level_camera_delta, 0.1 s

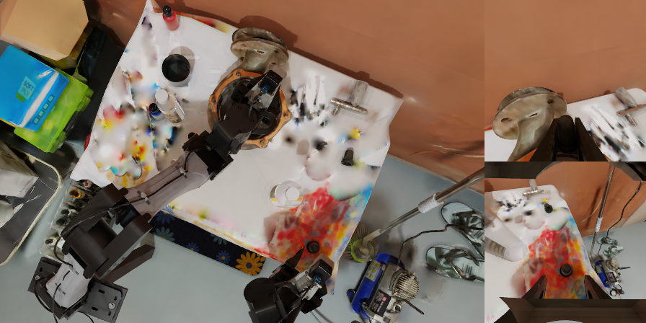R 150 886 -124, 52 59 62, 77 -1 -64, 54. L 75 850 265, 54 25 80, 81 9 -58, 23. Camera 972, 1 100 10, 100 -1 0

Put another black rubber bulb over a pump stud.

R503517505500500500500 L500500500500500500497
